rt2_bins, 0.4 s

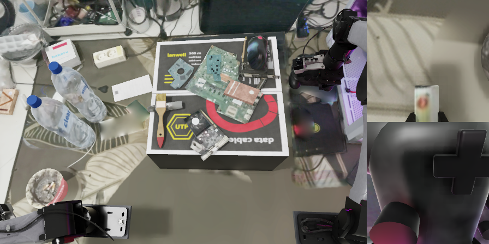R 492 -382 -132, 0 0 -100, 100 -7 0, 73. L -22 593 -182, 36 30 -88, 64 -77 1, 21. Camera 1 -4 701, 36 11 -93, 4 -99 -10

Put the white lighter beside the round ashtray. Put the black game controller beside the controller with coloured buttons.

0 128 128 128 128 128 128 81 128 126 128 125 127 128 224
